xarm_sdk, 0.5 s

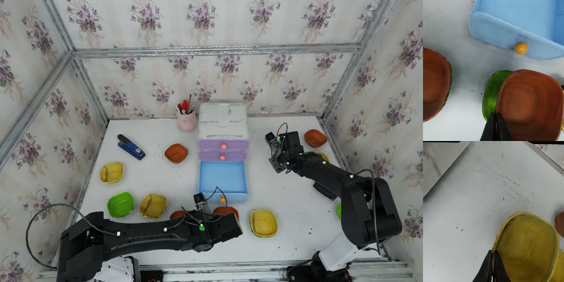R 418 -241 96, 62 -2 -78, 38 -86 33, 4. L 153 41 89, 51 -13 -85, 21 -94 26, 4. Camera -129 51 877, 64 -2 -77, -3 -100 0
right.set_servo_cartesian([418.1, -240.6, 95.5, 157.2, -32.0, 36.4])
right.set_gripper_position(38)
left.set_servo_cartesian([152.7, 41.1, 89.3, 162.8, -26.7, 20.6])
left.set_gripper_position(37)

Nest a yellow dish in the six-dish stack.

right.set_servo_cartesian([366.0, -207.4, 154.0, 156.7, -33.7, 53.9])
right.set_gripper_position(0)
left.set_servo_cartesian([154.3, 48.7, 56.1, 167.2, -28.1, 18.7])
left.set_gripper_position(242)
